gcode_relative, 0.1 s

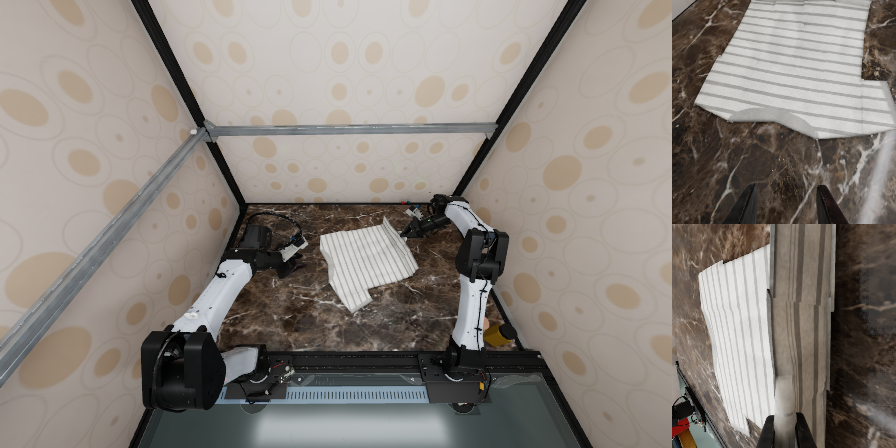R 464 -236 96, 5 70 -71, 12 -71 -70, 11. L 299 185 168, 35 -67 -65, -89 -46 1, 37. Camera -57 63 797, 64 0 -77, -1 -100 0

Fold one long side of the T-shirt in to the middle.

T1 G91 G1 X1.9 Y-4.8 Z-6.6 A0.4 B0.2 C-0.2 S0.0
T2 G91 G1 X0.0 Y0.0 Z0.0 A0.0 B0.0 C0.0 S38.2
